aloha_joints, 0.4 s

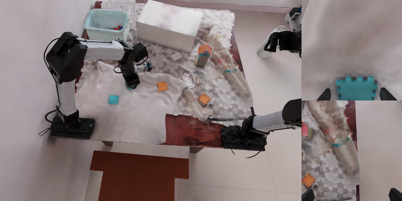R joints -13 77 97 -85 -6 -12, 271 -445 299, 45 0 -89, 0 -100 0, 95. L joints -45 111 74 -51 1 19, 251 151 20, 1 -2 -100, -89 -45 0, 66. Camera -247 24 819, 45 2 -89, 7 -100 1
[-0.778, 1.938, 1.286, -0.889, 0.012, 0.324, 0.70, -0.219, 1.339, 1.701, -1.479, -0.098, -0.207, 1.00]

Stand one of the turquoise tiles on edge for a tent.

[-0.785, 1.934, 1.255, -0.864, 0.005, 0.317, 0.68, -0.219, 1.339, 1.701, -1.479, -0.098, -0.207, 1.00]
